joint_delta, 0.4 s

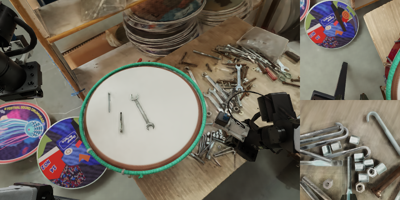R joints 12 89 37 -20 -26 -52, 261 -177 18, 18 49 -85, 93 -35 -1, 5. L joints 2 75 87 -89 -4 -17, 234 332 251, 22 9 -97, 33 -94 -1, 20. Camera -8 -26 655, 53 15 -84, 15 -98 -8

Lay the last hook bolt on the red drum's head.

R500401513464501516495 L500500500500500500499
